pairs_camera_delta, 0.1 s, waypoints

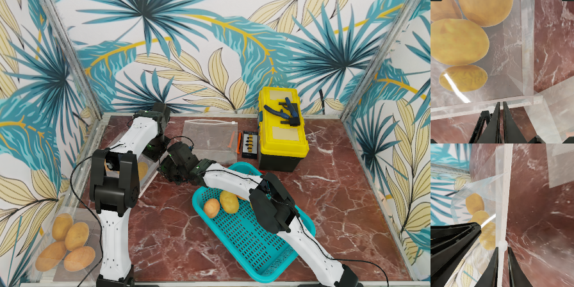R -207 101 966, -72 8 69, 55 67 50, 12. L -226 48 971, -19 47 86, 50 -71 50, 4. Camera 875, 3 -63 -78

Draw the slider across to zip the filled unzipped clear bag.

R: position x=+17 y=-42 z=+4 rotation rx=+1.0 ry=+0.2 rz=+4.1 grip=-12 | L: position x=-3 y=+23 z=-4 rotation rx=-5.8 ry=-0.3 rz=+0.6 grip=-4
